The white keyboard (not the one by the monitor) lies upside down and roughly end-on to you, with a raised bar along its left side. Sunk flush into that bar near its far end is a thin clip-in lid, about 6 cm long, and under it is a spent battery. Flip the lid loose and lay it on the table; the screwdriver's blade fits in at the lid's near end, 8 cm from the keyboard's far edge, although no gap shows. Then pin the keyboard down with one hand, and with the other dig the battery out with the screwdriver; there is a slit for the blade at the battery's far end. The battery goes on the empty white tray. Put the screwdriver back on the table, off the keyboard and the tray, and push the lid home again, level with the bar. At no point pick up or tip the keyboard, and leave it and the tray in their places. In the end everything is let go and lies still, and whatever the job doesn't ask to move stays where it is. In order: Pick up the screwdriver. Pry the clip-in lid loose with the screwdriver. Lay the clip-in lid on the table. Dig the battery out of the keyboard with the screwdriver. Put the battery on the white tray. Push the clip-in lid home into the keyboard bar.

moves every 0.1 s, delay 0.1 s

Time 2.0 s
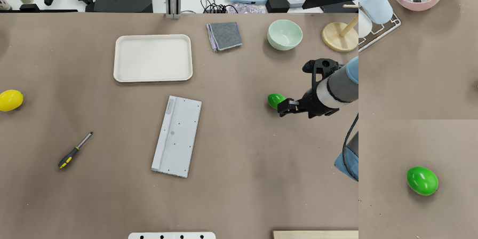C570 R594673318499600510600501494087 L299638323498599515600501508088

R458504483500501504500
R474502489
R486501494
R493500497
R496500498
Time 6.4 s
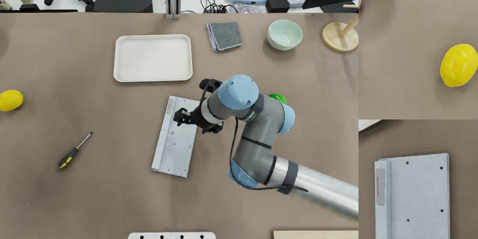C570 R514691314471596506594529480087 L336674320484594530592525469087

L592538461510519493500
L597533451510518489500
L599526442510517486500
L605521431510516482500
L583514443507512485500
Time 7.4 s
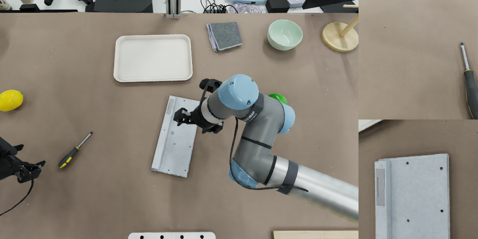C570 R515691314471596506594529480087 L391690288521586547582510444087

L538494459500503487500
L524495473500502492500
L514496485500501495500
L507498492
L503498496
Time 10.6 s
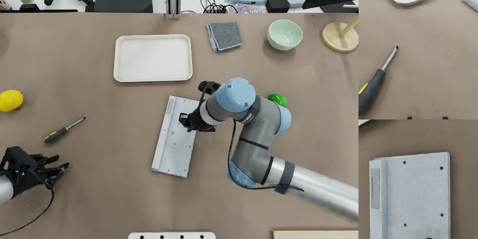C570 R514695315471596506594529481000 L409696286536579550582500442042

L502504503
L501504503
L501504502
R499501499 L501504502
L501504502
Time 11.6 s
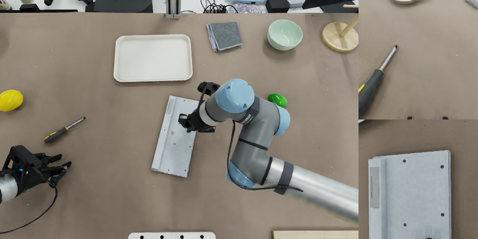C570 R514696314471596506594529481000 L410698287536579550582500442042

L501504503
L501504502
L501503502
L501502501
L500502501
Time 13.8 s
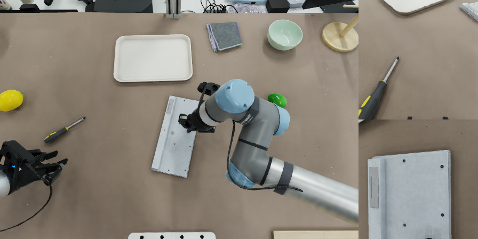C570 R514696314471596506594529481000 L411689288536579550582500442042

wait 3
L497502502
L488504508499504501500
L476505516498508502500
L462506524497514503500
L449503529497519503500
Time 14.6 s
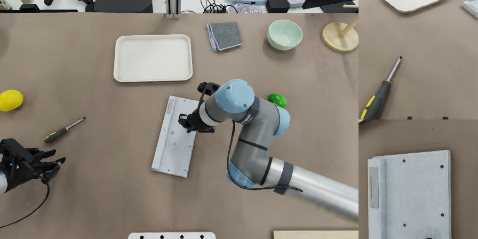C570 R514696314471596506594529481000 L408690289536579549580500440042

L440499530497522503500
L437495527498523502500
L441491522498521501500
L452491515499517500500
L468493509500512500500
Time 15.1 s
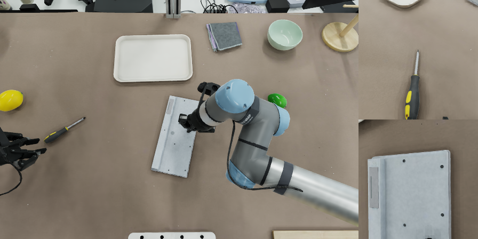C570 R514696314471596506594529481000 L391689298543582538566500425042

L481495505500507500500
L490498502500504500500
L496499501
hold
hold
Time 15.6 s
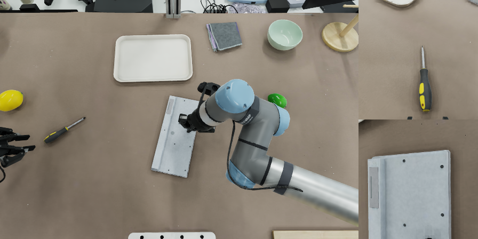C570 R514696314471596506594529481000 L384688299546582534559500420042

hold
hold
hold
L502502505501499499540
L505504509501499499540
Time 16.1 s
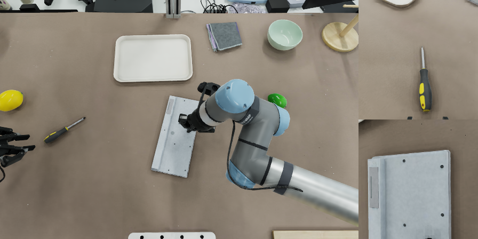C570 R514696314471596506594529481000 L384688299546582534559500419042

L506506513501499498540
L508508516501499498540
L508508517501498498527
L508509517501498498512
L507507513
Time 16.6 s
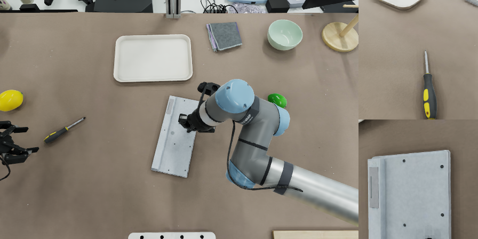C570 R514696314471596506594529481000 L386690303547581535560500420082

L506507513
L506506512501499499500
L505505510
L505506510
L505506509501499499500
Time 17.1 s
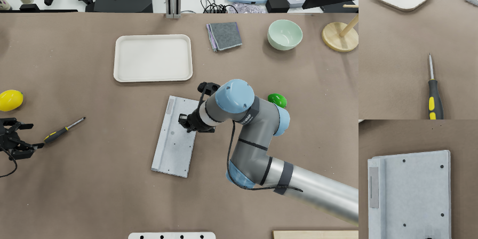C570 R514696314471596506594529481000 L388692307548580536561500420081

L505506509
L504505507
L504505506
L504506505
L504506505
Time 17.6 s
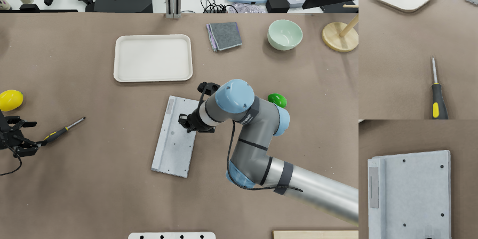C570 R514696314471596506594529481000 L390693309548579537561500421081

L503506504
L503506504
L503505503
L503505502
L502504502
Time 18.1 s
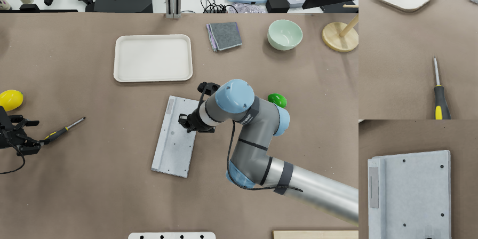C570 R514696314471596506594529481000 L391695311548579537561500421081

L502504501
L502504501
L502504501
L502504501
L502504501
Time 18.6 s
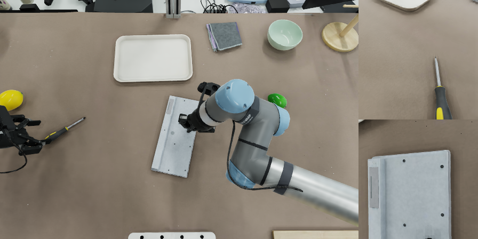C570 R514696314471596506594529481000 L391696311548579537561500421081

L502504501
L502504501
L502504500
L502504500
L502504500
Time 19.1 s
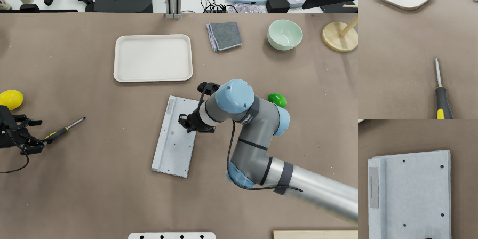C570 R514696314471596506594529481000 L392697312548579537561500421081

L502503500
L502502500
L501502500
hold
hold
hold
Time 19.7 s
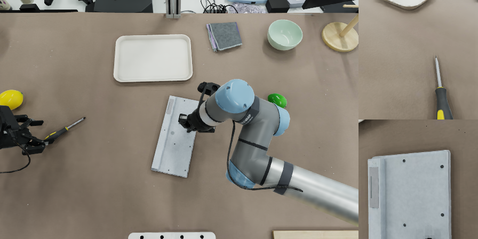C570 R514696314471596506594529481000 L392698312548579537561500421081

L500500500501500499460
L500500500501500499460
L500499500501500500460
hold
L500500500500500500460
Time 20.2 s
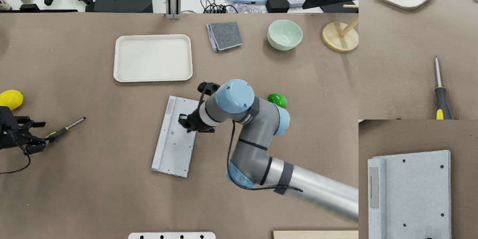C570 R514696314471596506594529481000 L392698312549579538561500421061

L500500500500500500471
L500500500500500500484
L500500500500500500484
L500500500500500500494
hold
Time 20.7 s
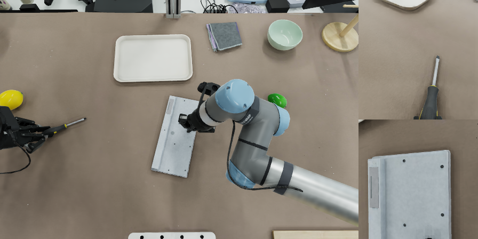C570 R514696314471596506594529481000 L392698312549579538561500421026

hold
hold
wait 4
L500500500500500500540
L500500500500500500540
L500500500500500500540
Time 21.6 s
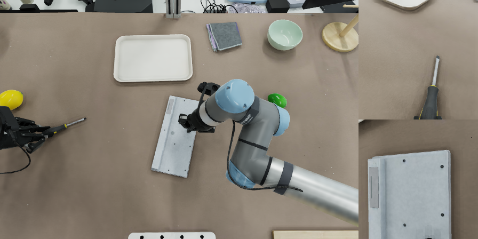C570 R514696314471596506594529481000 L392698312549579538561500421026

L500500500500500500540
L500485500500500500540
L500470500500500500535
L500470500500500500522
L499476500500500500522
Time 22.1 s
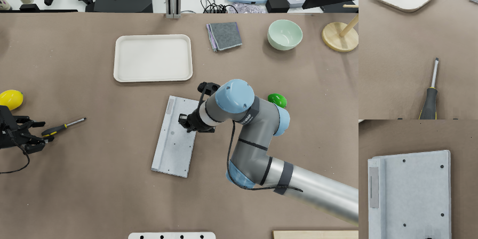C570 R514696314471596506594529481000 L392695312549579538561500421071

L500485500500500500512
L500492500
L500496501
L499498501
hold
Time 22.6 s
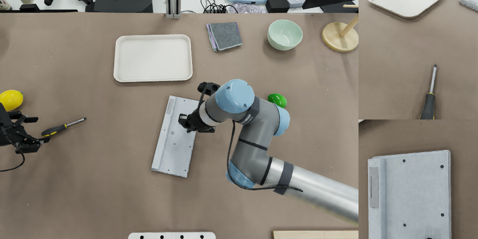C570 R514696314471596506594529481000 L393691312549579538561500421087

hold
L487498493499503502500
L463493477497509504500
L452490469496512505500
L458491472497511504500
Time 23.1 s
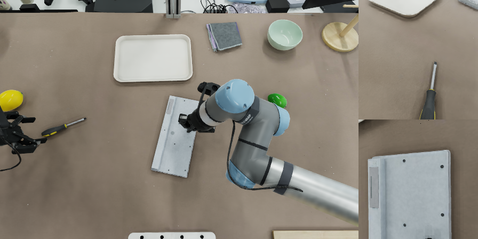C570 R514696314471596506594529481000 L391690311549579537560500420087

L470493479498508503500
L483496488499504501500
L492498494
L497499497
hold
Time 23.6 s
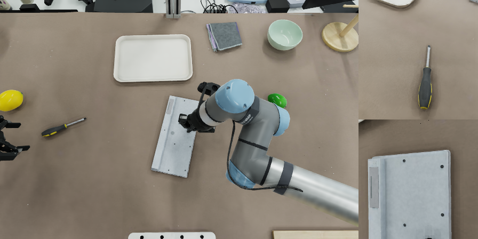C570 R514696314471596506594529481000 L380688304549582530553500415087

hold
hold
hold
hold
L504503504500501500473
L507505507500502499473
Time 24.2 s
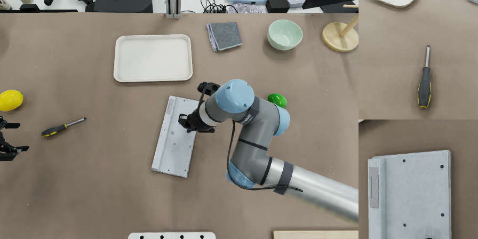C570 R514696314471596506594529481000 L380688304549582530553500415087

L510507510501504499473
L511508512501504498490
L512508514501505498486
L513508514501504498500
L513508514501504498500
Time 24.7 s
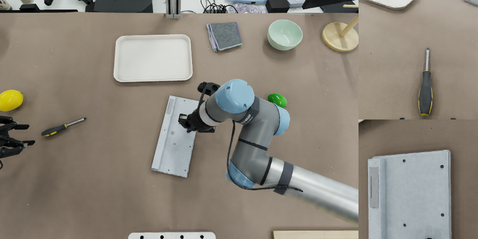C570 R514696314471596506594529481000 L382689306551581529550500414060

L512508514501504499500
L509506511501503499500
L509507510501503499500
L508506510501503499500
L507505508
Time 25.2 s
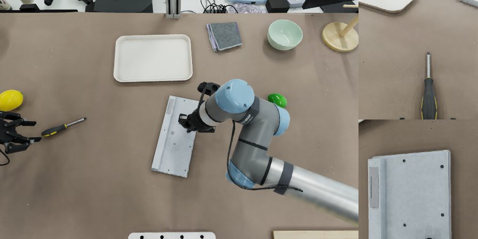C570 R514696314471596506594529481000 L386692310553580528547500412060

L507506508
L506506507
L506506507500502499500
L506506506
L506506505
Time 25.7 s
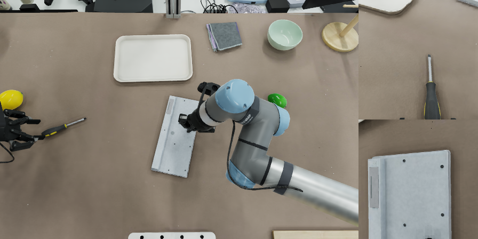C570 R514696314471596506594529481000 L388694312555579527545500411060

L505506505
L505505505
L504505504
L504505503
L504505502
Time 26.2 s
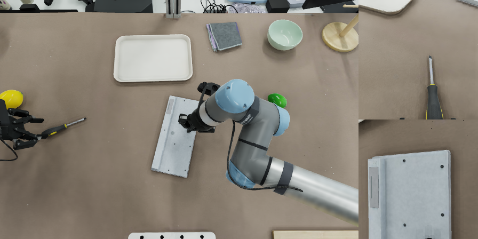C570 R514696314471596506594529481000 L390695314555579527544500410060

L504505502
L503504502
L503504502
L502504502
L502504502
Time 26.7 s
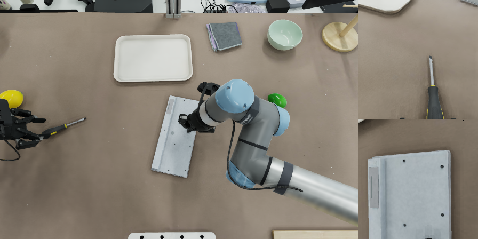C570 R514696314471596506594529481000 L391696314555579527544500410060

L502504501
L502504501
L503504501
L503504501
L503504502
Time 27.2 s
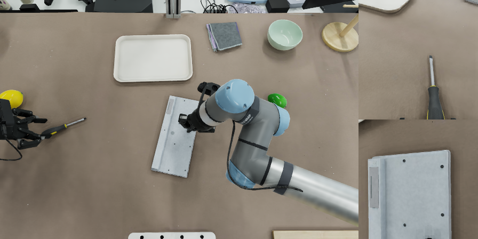C570 R514696314471596506594529481000 L391697315555579527544500410060

L503504502
L502504502
L502503501
L501502501
hold
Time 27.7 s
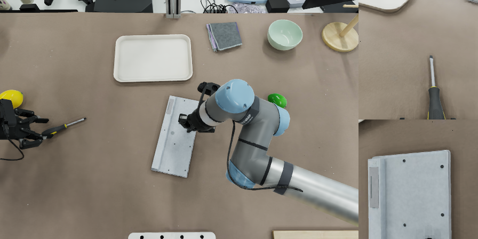C570 R514696314471596506594529481000 L392698315555579527544500410060

hold
hold
L501501500501501500464
L501500500501501500464
L500500500501501500464
hold
